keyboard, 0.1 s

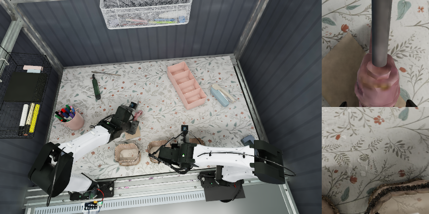R 84 854 246, 6 82 57, 100 -2 -8, 7. L -169 880 374, 18 84 51, 92 4 -39, 55. Camera 936, -2 88 47, 100 2 0

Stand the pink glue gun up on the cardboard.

R> x7
